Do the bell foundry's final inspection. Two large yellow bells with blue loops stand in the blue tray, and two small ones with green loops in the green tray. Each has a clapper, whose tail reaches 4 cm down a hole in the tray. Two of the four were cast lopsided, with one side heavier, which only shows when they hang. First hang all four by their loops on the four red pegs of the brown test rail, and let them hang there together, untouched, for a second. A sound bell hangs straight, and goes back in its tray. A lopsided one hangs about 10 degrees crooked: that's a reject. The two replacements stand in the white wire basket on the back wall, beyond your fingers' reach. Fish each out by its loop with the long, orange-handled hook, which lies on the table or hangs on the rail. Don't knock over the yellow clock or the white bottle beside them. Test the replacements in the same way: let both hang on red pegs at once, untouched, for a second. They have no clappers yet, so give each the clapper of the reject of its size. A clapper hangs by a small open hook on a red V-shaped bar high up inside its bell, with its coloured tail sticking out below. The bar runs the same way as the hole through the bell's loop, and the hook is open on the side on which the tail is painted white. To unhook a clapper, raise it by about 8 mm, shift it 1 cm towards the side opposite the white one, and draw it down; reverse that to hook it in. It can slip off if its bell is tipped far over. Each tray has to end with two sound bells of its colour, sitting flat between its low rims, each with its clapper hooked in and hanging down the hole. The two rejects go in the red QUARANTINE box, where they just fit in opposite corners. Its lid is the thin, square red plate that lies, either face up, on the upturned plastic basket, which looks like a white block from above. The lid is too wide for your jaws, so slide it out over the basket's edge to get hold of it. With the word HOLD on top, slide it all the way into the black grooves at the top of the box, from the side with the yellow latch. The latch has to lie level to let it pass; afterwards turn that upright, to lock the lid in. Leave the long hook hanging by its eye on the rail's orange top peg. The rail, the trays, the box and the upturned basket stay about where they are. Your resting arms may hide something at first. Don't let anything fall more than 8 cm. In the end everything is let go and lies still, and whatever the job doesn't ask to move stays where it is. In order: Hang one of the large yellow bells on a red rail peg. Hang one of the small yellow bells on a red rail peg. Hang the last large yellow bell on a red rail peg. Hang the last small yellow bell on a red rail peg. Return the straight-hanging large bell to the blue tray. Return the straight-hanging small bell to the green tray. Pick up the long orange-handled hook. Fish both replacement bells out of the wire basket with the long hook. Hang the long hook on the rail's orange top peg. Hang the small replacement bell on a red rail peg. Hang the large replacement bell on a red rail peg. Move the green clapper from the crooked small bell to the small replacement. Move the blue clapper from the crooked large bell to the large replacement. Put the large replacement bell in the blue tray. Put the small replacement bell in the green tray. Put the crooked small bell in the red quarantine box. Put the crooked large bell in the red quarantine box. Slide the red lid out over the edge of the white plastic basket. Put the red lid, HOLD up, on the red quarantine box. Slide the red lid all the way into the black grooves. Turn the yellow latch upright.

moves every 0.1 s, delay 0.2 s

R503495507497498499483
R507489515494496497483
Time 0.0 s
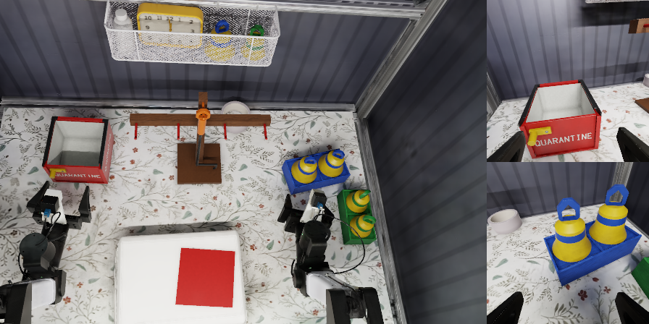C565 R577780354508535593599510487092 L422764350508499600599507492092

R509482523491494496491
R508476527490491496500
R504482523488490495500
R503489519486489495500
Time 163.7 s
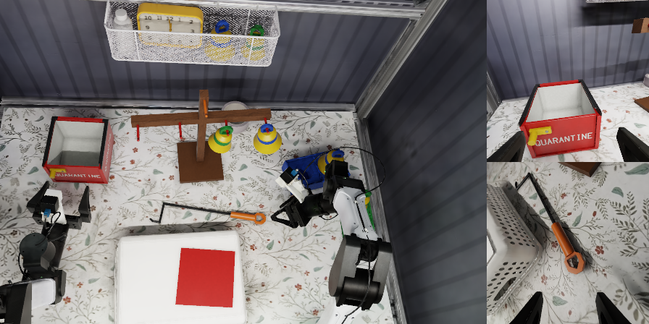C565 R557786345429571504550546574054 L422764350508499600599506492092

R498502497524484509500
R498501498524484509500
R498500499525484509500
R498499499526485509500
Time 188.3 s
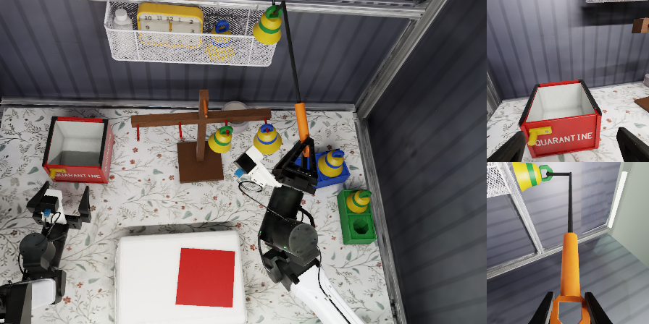C565 R554678343531467589513409462032 L422764350508499600599506492092

R515508471493501495490
R523511475492502493490
R522513482492502493490
R525518488491501491490
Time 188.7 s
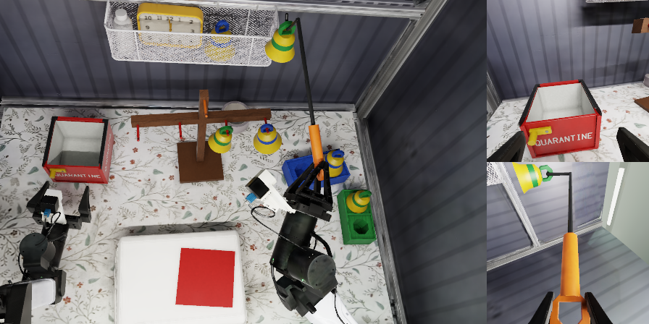C565 R560677330531467589513408462032 L422764350508499600599506492092

R526524494490500490490
R516524501490498491490
R509532508490496492490
R506538514490494493490
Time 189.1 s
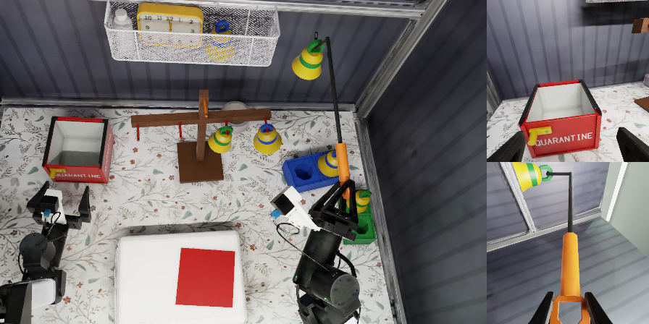C565 R573680324536469588506407465032 L422764350508499600599506492092

R506541515490494493490
R506545517489494494490
R505544517491493496490
R507543515493494498490
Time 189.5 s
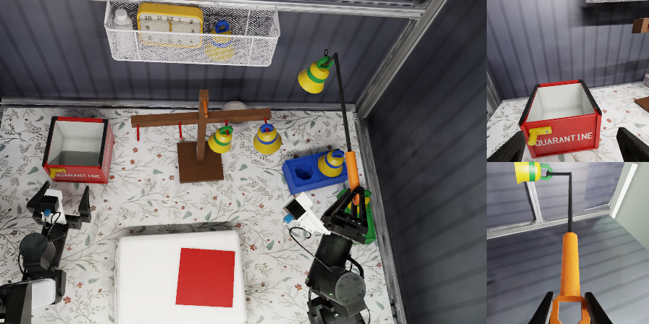C565 R578691327535474590500404472032 L422764350508499600599506492092

R504531511495494499490
R501529512496494500490
R502529512497494501490
R506536513496496501490
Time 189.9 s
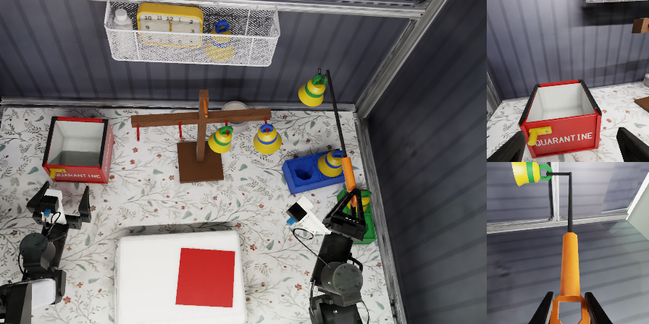C565 R581703331532480593497402480032 L422764350508499600599506492092

R505528511497497501490
R503527512498497502490
R504526513500498502490
R505531514500498502490
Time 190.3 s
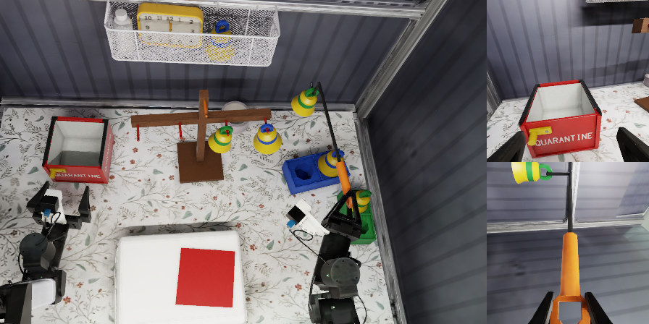C565 R584716334530487594497401488032 L422764350508499600599506492092

R504521510
R502520511501498502490
R502518512503499503490
R502516512503500503490
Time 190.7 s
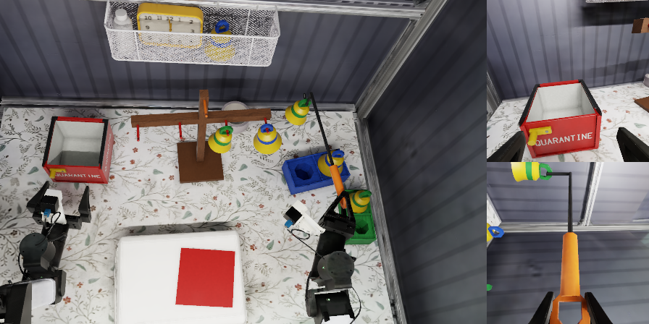C565 R585728338529493595497400493032 L422764350508499600599506492092

R500522514501500503490
R497522515502499503490
R497524517503500503490
R496526518503500503490
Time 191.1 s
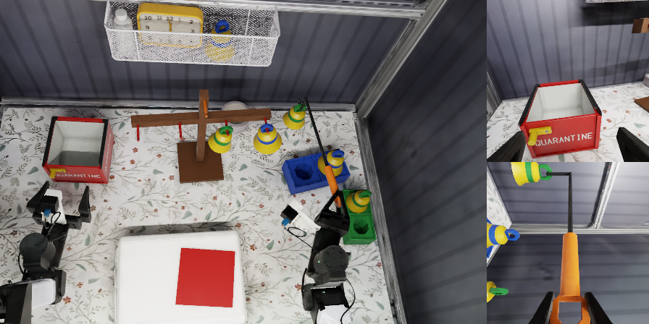C565 R585738343529497596498400497032 L422764350508499600599506492092

R495524518503500503490
R495519517505501504490
R498507511506501504490
R499504509506502503490
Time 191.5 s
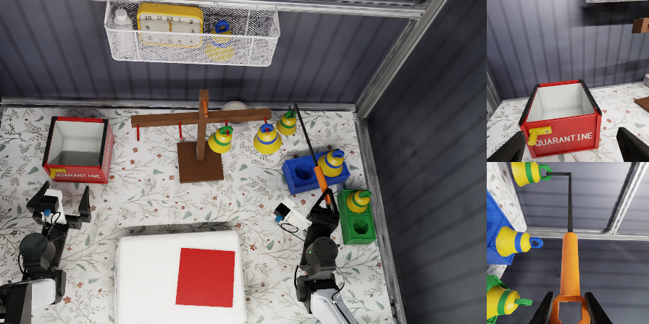C565 R582752349527503596498400503032 L422764350508499600599506492092

R501503508505502503490
R500507509503502503490
R500509508501502502490
R500504507502502502490
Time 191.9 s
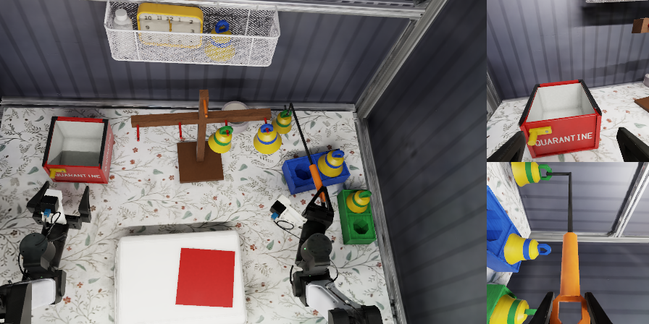C565 R581757352527503596499400503032 L422764350508499600599506492092

R501501507502502502490
R502500507501503501490
R501500507500503501490
R501500507500503501490
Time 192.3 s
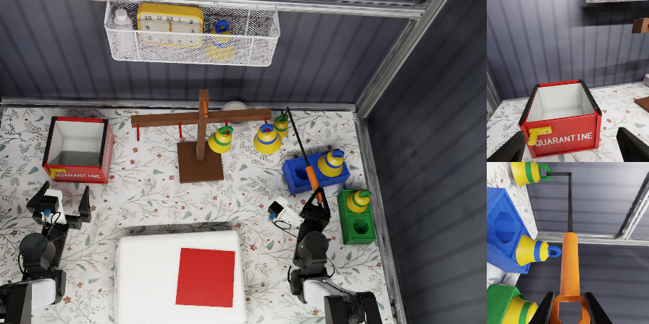C565 R581761353527506596499400506032 L422764350508499600599506492092

R501502508499502501490
R502503507
R502503506
R502501505
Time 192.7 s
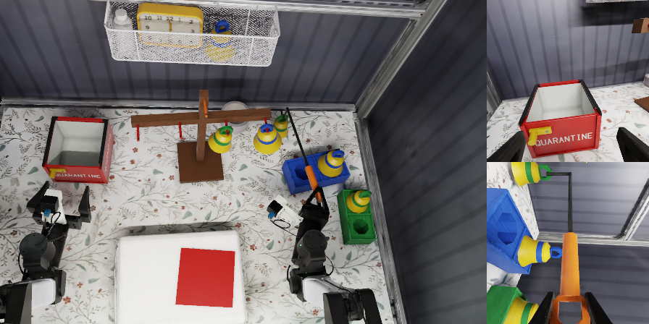C565 R581761354528506596499400507032 L422764350508499600599506492092

R502500505
R502499505
R502499505
R502500504
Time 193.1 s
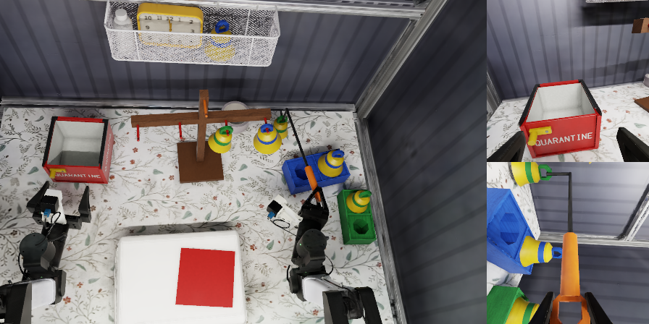C565 R581762354528507596499400507032 L422764350508499600599506492092

R502501502
R501502500
hold
hold
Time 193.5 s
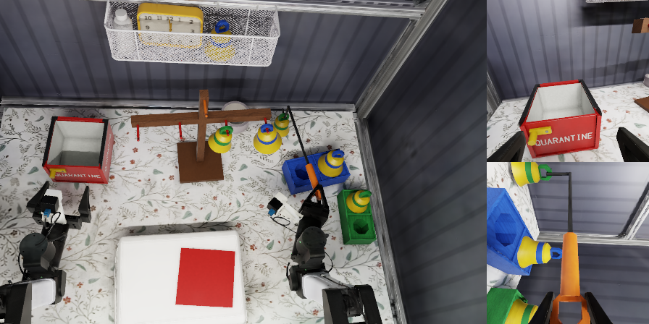C565 R581762355529507595500400507032 L422764350508499600599506492092

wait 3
R500502501499500500490
R500505502498500500490
R501507502
R502510502497500500490
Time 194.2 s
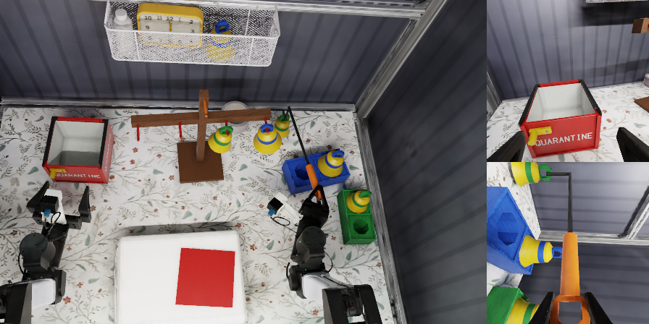C565 R581762355529508595500400508032 L422764350508499600599506492092

R502511501
R502509500
R502510499
R502510498
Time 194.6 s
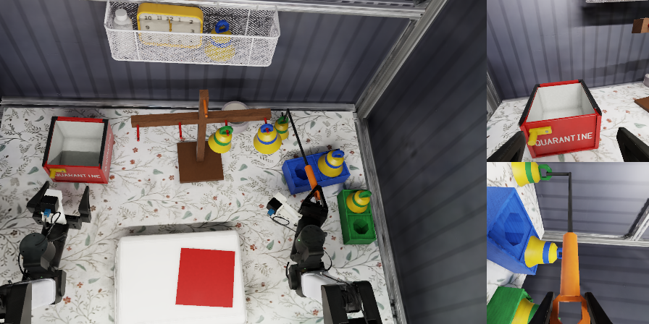C565 R581764356529510595501400510032 L422764350508499600599506492092

R502508497
R502507497
R502507496
R502507496
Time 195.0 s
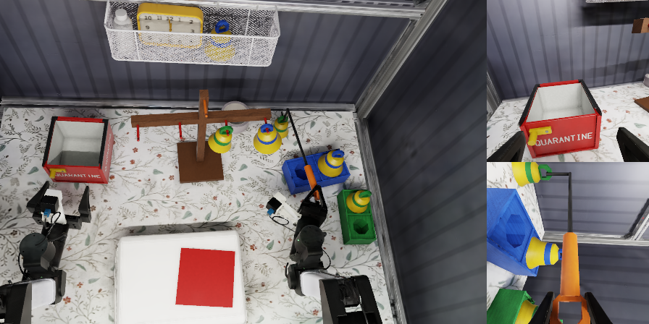C565 R581765356529509595501400509032 L422764350508499600599506492092

R502507496
R502507496
R501506497
R501505498
R500505499
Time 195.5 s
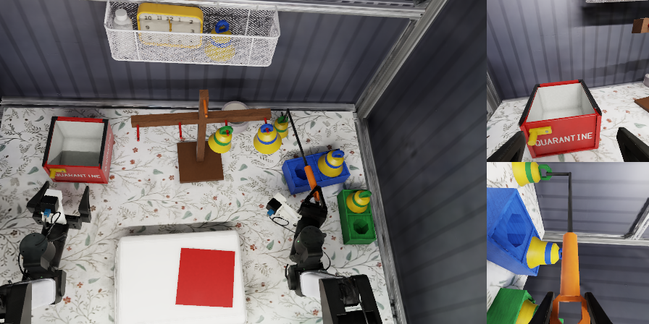C565 R581766356529508595501400509032 L422764350508499600599506492092

R500504499
R500504499
R499503500
R499502500
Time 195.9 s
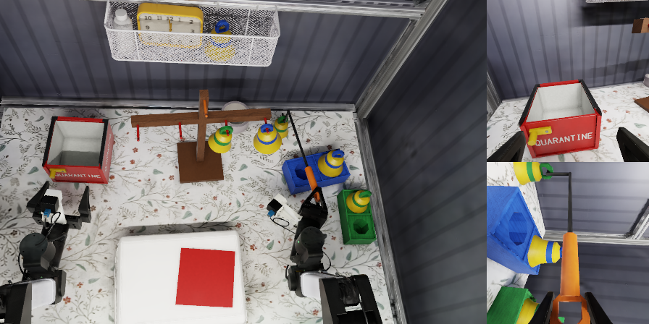C565 R582766355530509595501400509032 L422764350508499600599506492092

hold
hold
hold
hold
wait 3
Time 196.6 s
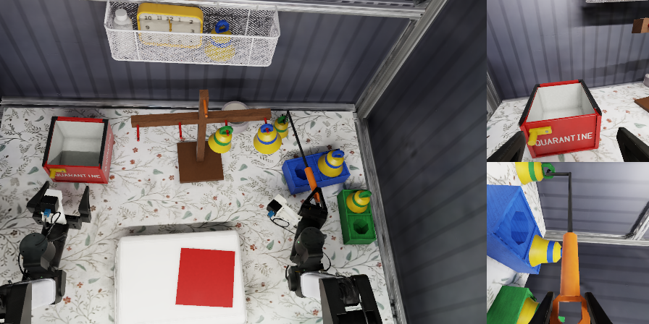C565 R582767355530510595500400510032 L422764350508499600599506492092

hold
hold
hold
hold
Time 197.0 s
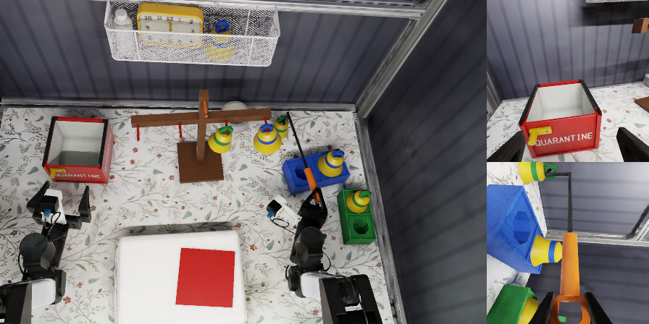C565 R582767355529510595500401511032 L422764350508499600599506492092

R501499501
R501500501
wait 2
R501499497
R502499494
R503499490
R503499486
R503498484
R503498484
R503498484
R503497484
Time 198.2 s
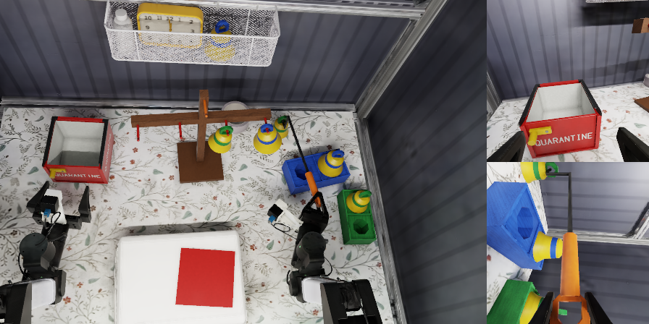C565 R582768351529511595500401511032 L422764350508499600599506492092

R502497488
R502497493
R502488489505500500490
R503479481509500501490
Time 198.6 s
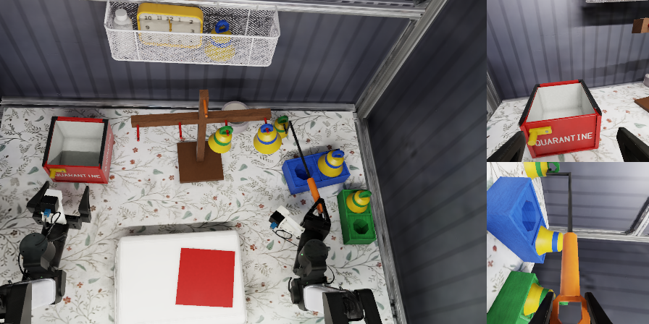C565 R583767348529511595500401511032 L422764350508499600599506492092

R503470478510500501490
R502464481510500501490
R501467487507499501490
R500479488
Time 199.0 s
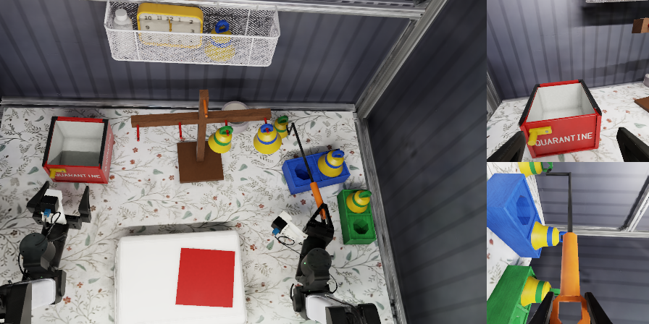C565 R584760342529503596501400502032 L422764350508499600599506492092

R500490489496499501490
R499493490495499501490
R498491491495499501490
R497487493496499501490
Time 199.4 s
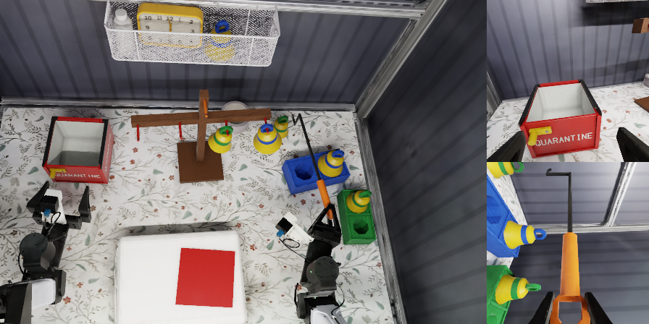C565 R585751338529498596502400498032 L422764350508499600599506492092

R497482493497499501490
R498479492
R498478491
R498478490498498501490
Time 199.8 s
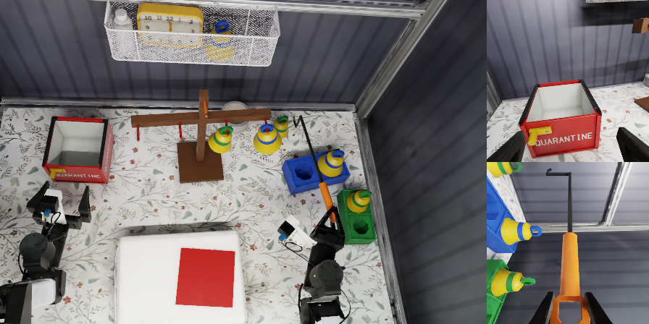C565 R585745335528499596502400499032 L422764350508499600599506492092

R497477489498498501490
R497475488498498501490
R498472487498498501490
R498469486498498501490
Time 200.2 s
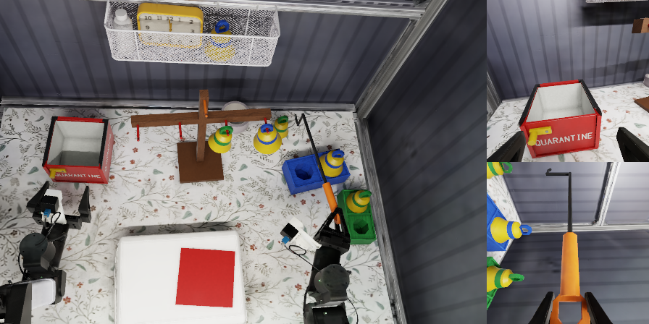C565 R585737331527499596502400498032 L422764350508499600599506492092

R497466485498498501490
R496463484498498501490
R492455485498498501490
R487450487498497501490
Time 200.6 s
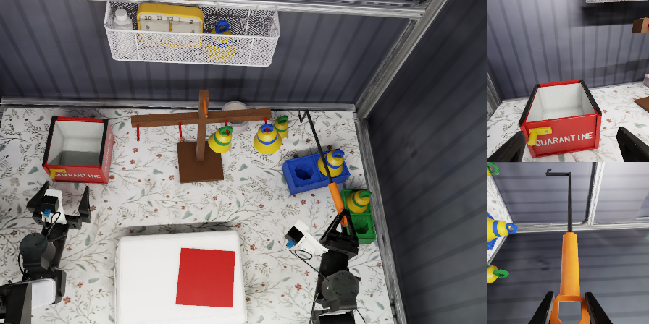C565 R584724326526496597502400496032 L422764350508499600599506492092

R480444493498497501490
R477443499499498501490
R472447510498499501490
R471452515498501501490
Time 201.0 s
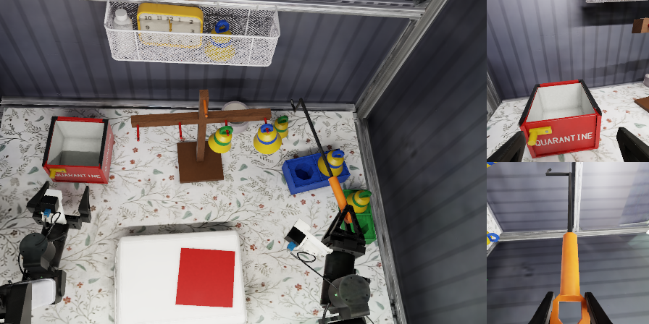C565 R576704324517495598504400494032 L422764350508499600599506492092

R472451518499502501490
R473448517500503501490
R474444516502503501490
R473442515503502501490
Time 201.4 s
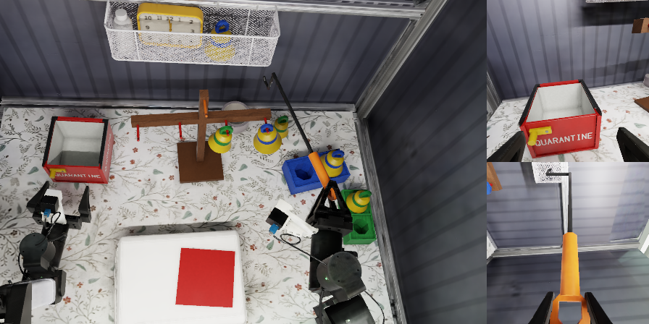C565 R563689331512497599504400496032 L422764350508499600599506492092

R477452513502501501490
R483459508
R494475501
R500488498
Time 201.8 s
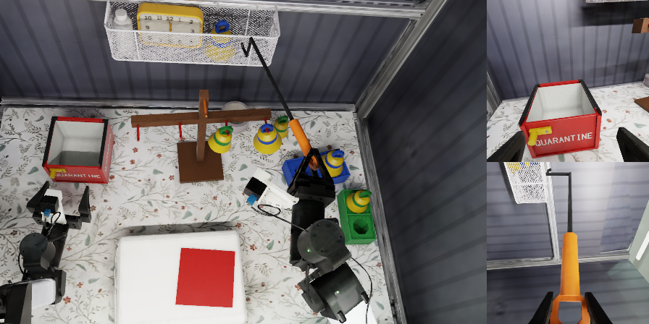C565 R551673338510495599505400494032 L422764350508499600599506492092

R504498496
R504498496
R503497496
R503496496
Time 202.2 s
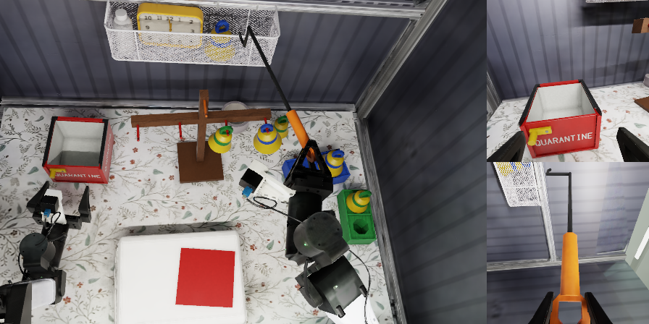C565 R550671339511495599505400495032 L422764350508499600599506492092

R502495496
R502495497
R501496498
hold
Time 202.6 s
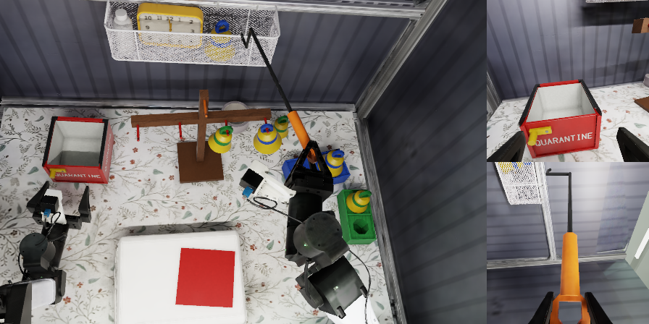C565 R551670338512495599505400495032 L422764350508499600599506492092

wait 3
R496501510
R491501521500500499490
R487503531
R485504536
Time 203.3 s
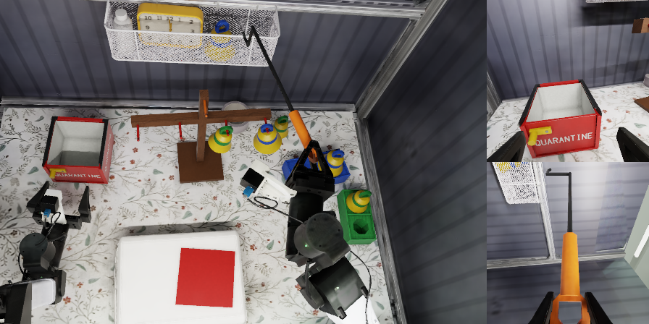C565 R550670339513496599505400495032 L422764350508499600599506492092

R486503534
R487499530503499501490
R489496527504499502490
R491495526504499502490
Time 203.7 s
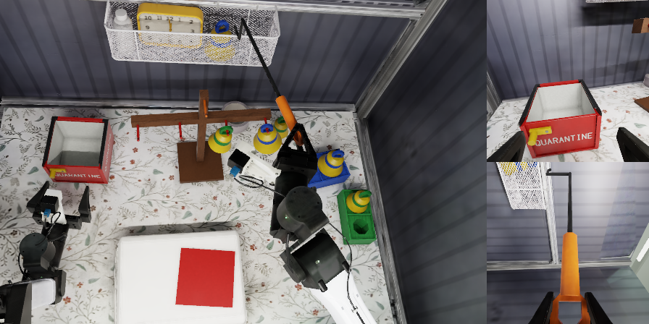C565 R545674350514499599502400498032 L422764350508499600599506492092

R494495518504499502490
R497495510503498502490
R499494504503498502490
R500498502503498502490
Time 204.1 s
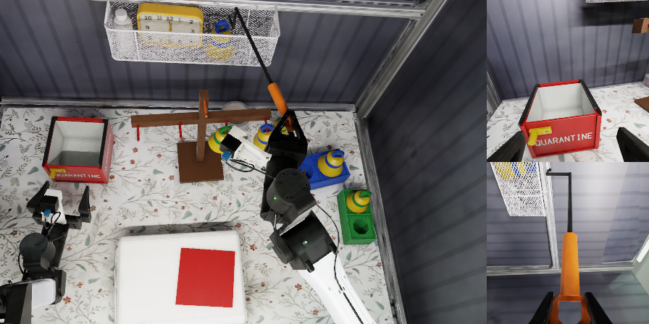C565 R542675356514498599502400498032 L422764350508499600599506492092

R501504502503499502490
R501509502503499502490
R501514502
R502509500502499502490
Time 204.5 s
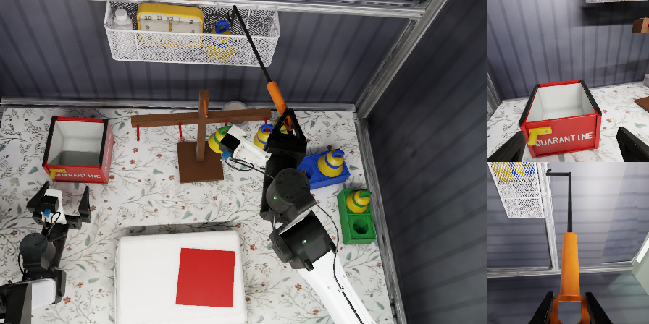C565 R542676357514497599502400497032 L422764350508499600599506492092

R502504500501499501490
R502501500499499501490
R502502500497499500490
R502505501495499499490
